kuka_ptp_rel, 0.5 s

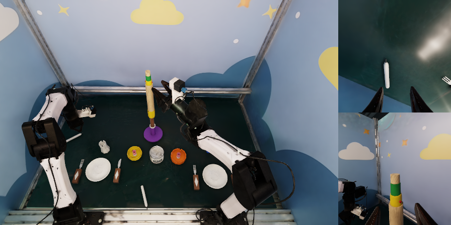R joints 29 89 62 46 -17 5, 401 -28 408, 65 69 31, 73 -69 1, 49. L joints 14 129 116 -77 -3 66, 420 411 95, -3 6 -100, -80 -60 -1, 42. Camera -125 -53 885, 64 -2 -77, -1 -100 2

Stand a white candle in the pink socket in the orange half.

R: PTP_REL {A1 0.07, A2 0.03, A3 0.06, A4 -0.18, A5 0.06, A6 -0.02}
R: GRIP(49.9)
L: PTP_REL {A1 0.03, A2 6.71, A3 7.34, A4 -1.83, A5 -3.12, A6 -0.43}
L: GRIP(42.3)
